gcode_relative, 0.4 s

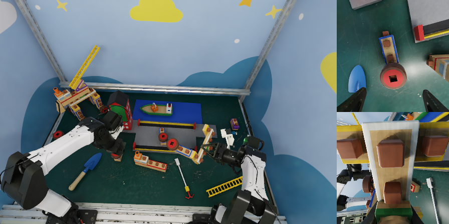R 254 -246 196, 45 85 -29, 13 -38 -92, 31. L 279 165 111, 17 -6 -98, -27 -96 2, 81. Camera -115 -76 901, 62 -1 -78, 3 -100 3

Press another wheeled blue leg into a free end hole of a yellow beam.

T1 G91 G1 X0.0 Y0.0 Z0.0 A0.0 B0.0 C0.0 S0.0
T2 G91 G1 X0.1 Y0.3 Z-1.5 A0.2 B0.0 C0.1 S82.0
